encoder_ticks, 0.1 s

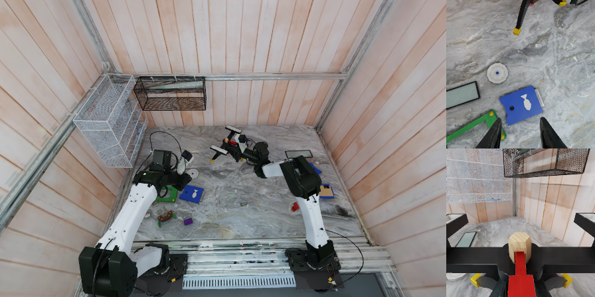R joints 24 133 76 60 -36 0, 502 26 140, 50 87 4, 87 -50 2, 23. L joints -8 68 58 -45 16 22, 298 213 178, 49 -35 -80, -58 -82 0, 41. Camera -117 59 880, 63 -1 -78, -2 -100 0
2321,3567,2911,2736,1637,2050,23,1955,2823,2706,1535,2232,2297,41

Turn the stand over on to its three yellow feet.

2321,3618,2912,2783,1637,2051,8,1955,2823,2706,1535,2232,2297,40
